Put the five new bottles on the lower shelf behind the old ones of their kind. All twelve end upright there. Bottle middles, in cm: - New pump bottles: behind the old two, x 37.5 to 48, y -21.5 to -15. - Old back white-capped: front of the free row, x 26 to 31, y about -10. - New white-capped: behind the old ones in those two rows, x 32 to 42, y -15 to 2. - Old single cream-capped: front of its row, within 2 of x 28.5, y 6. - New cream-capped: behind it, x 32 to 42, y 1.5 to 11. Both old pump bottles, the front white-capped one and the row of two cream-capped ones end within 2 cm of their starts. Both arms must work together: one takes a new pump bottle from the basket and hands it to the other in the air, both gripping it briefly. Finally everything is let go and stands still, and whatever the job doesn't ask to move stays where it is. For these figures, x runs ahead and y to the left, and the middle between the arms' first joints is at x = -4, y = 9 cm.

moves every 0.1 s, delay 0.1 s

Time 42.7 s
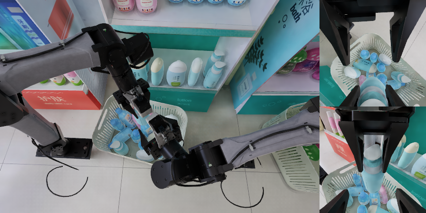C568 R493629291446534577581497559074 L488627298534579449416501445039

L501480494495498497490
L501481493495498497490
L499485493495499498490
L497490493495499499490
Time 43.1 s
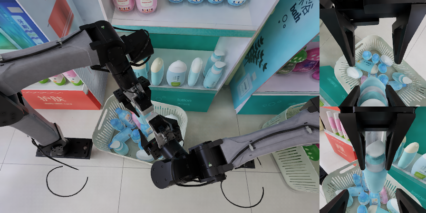C568 R493629291446534577581497559074 L490624298537578449417502444039

L496493494497499500490
L497494497
L498496499
L499496500
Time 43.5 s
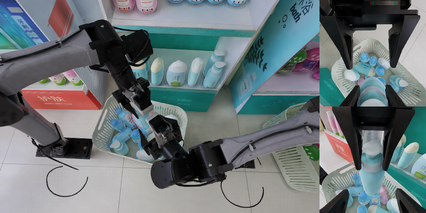C568 R493629291446534577581497559074 L489624296536576446418499443039

L499496500
L499497500
hold
hold
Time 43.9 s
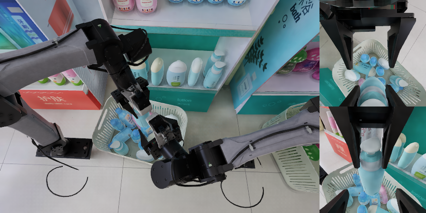C568 R493629291446534577581497559074 L489622296537576447418500443039

hold
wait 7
R503506500502499502500
R506511500504499504500
R505519502506498504500
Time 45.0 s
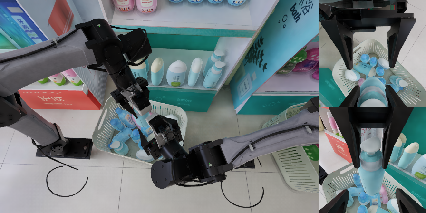C568 R493629291445533577581498559074 L489622296537576447418500443039

R503521505508498504500
R500515502509497506500
R499513498509497506500
R489505501505496505500
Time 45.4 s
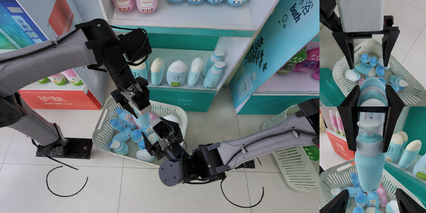C568 R495638292442526577579494561074 L489622296537576447418500443039

R479497506499495504500
R476495514495496499500
R477499520493496493500
R476499517493495492500
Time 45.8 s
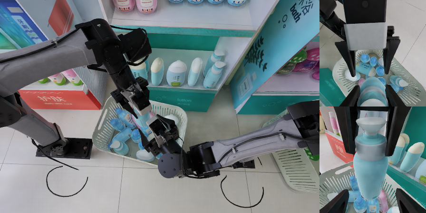C568 R491637296442526578579495561074 L489622296537576447418500443039

R480505513494495491500
R485506510496496493500
R489502510498499496500
R493501506
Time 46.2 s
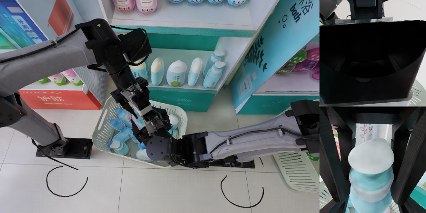C568 R485634302444531577580496560074 L489622296537576447418500443039

R495503502
R496505499500497498500
R497506499500497497500
R497505499500497498460
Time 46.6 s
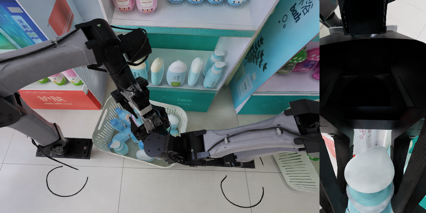C568 R484634303445531577581496559074 L489622296537576447418500443039

R497505499499497498460
R497504499499497499460
R498504499500498499460
R498504499500498499460
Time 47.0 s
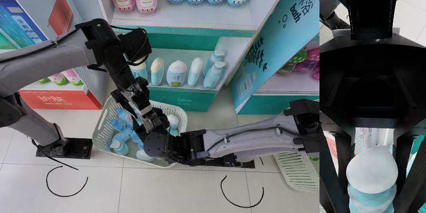C568 R484634303444532577580496560056 L489622296537576447418500443039

R499503499
R500503499
R500503499
R500503498
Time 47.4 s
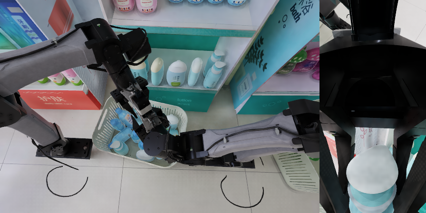C568 R484634304444532577580496560056 L488622296537577447418500443039

R500503498 L502500499500501499522
R500503498 L502500500500501499522
R500503498 L502500500500501499520
R502495502500502502490
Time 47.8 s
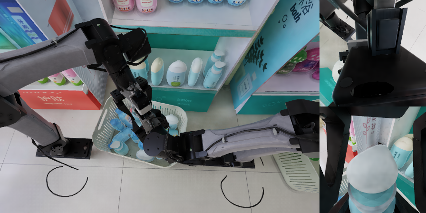C568 R483637302442535574577493563056 L489622296537576446418500443060

R501487503501504505490 L501502501
R501486504501504506490 L500502501
R501486504501504506490 L494490500499499499500
R501487504501504506490 L488478500497498498500
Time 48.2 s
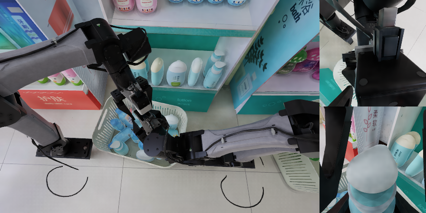C568 R484638302443536574577491564056 L489622296538576447418501443060

R501487503500504506490 L486471502496494498500
R500488502500503505490 L484467503494490499500
R499489502500502505490 L483465506493486499500
R498492501499501504490 L484464508492483498500
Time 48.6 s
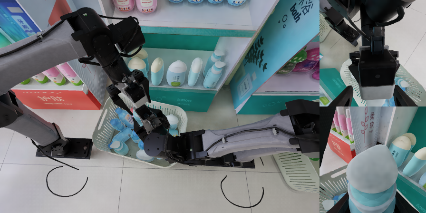C568 R485637303444534576578492561056 L488614298545573448420506440060

R497494500499500503490 L482469509491479498500
R496495499 L480474507490476498500
R501488506502501505490 L479484505491474498500
R506482513505503507490 L480496504491473498500
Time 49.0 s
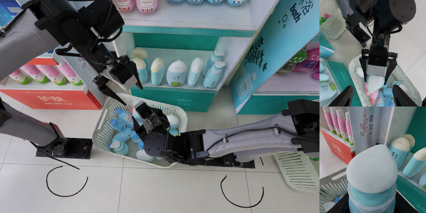C568 R484635303444533576579494561056 L483603302559567455434508425060

R510477520508505508490 L481511507493471499500
R514479526511506506490 L482519512495470499500
R516482529514504504490 L482520516496469498500
R516482530515502503490 L482518519497469497500
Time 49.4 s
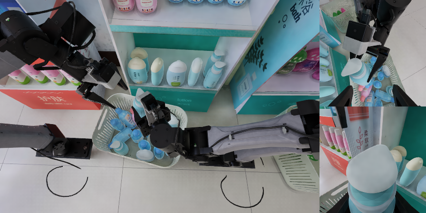C568 R486626309446521581583501556056 L474604300570563467455504411060

R515481532517502502490 L482516521497470495509
R512479532518501502490 L481516522497470494509
R505486520514498500490 L488513520498477496505
R503486518514498499490 L488512517498479494511
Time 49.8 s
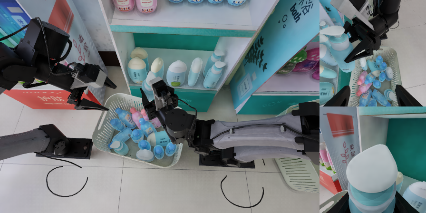C568 R494618322455506589589498545056 L467608303580558485480503402069

R501486518514497498490 L486512516497479493511
R499494515512496497490 L487514514497482494506
R500498514510497496490 L483512514498482493512
R499501511509497495490 L480514515499481491512
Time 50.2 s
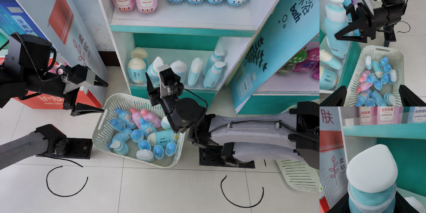C568 R498611330461494592592498538056 L462610304586552499497503400082

R500510511506498492490 L472521515499478491506
R500518509504500489490 L469522512501479490500
R496520503502497489490 L470521511500481489500
R493520499501495490490 L473521509499483489500
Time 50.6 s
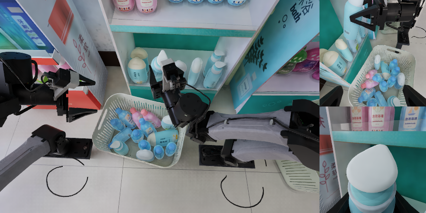C568 R500609334467490594594495533056 L452614308588543521521504402091

R494518498501495492490 L481519505498489491500
R494517498501495492490 L485515501498493492500
R494517498501495492490 L488513501498494492500
R493518498501495492490 L488513502498494493500
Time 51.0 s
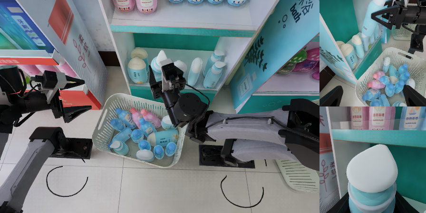C568 R501610335467491594594494533056 L444618312587534537538503408091

R493516497500494493490 L490514501498495493500
R493509497501495495490 L495512498498498495500
R495501497501496499490 L496512499497499496500
R496499499 L496512500496499498500
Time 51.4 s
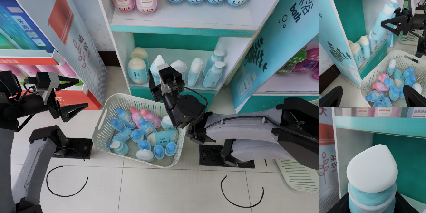C568 R500614334463493593593488536056 L441618313585529543544503410091

L494512503496497498500
L493512505495496499500
L493511504495496499500
L495511503495497498500
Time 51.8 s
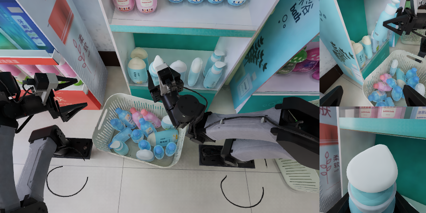C568 R499614334461493592592487538056 L439619314584528546547505412091

L497510501495498498500
L499509500495499498500
L500509500494499498500
L499509500494499498500
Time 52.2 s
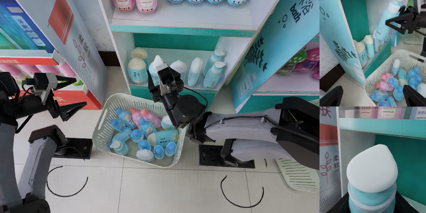C568 R499614334461493592592487537056 L438619315583528547548506412091

L499509500494499498500
L499509500494499498500
L500508500495499498500
L500505500497499499500
L500502500
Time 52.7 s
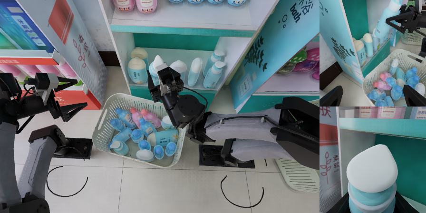C568 R499614334461493592592487537056 L438621315584529546548501412091

hold
hold
hold
R504494507503502500490
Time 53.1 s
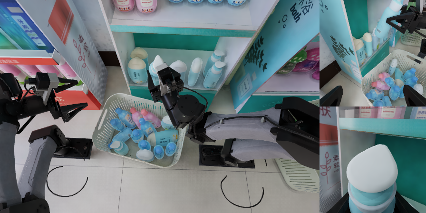C568 R499614334461493592592487537056 L438622315584529546549499413091

R507489513506503501490
R511483524509505502490
R510476530512506502490
R505475524512503501490
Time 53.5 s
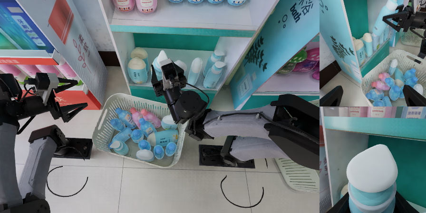C568 R503614340469490594595487530056 L438621315584529547549499413091

R503478525512503500490
R502482528511503500490
R501486525509503499490
R501494527506504498490
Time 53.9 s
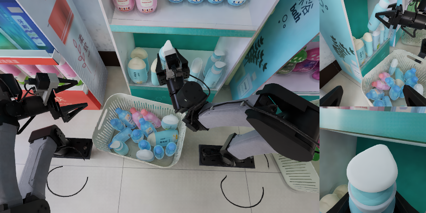C568 R509614352479484596597482518056 L438622315583529547549499413091

R501498527505504498490
R498497523504503499490
R503501522502506500490
R506502521500508502490
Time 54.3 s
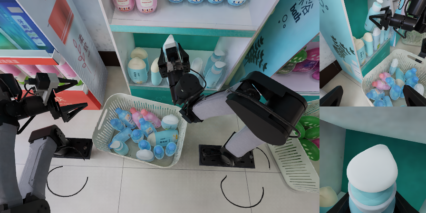C568 R511617359485485598597480512056 L438622315583529547549500413091

R508507526497510500490
R509514529494511498490
R511512533492511498490
R511512537490512499490
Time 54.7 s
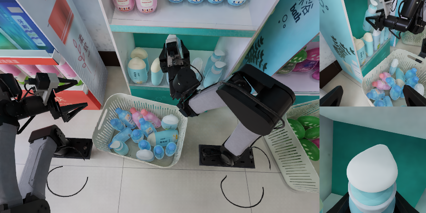C568 R515620367494487599598479503056 L438622315583529547549500413091

R513509538490511500490
R513508537490511500490
R514512534489509500490
R515515533489507500490
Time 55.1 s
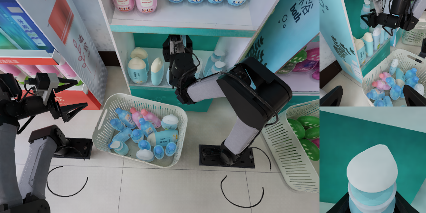C568 R520620378507493599598481492056 L438622315583529547549500413091

R518518533489506501490
R521519532488506502490
R527519527489509503490
R530517521489511503490
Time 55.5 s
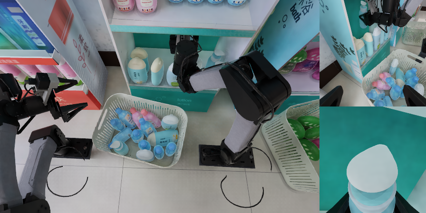C568 R530624387518501598597482483056 L438622315583529547549500413091

R529516515490512503490
R533517512490517504490
R538519510490521506490
R538520507489525506490
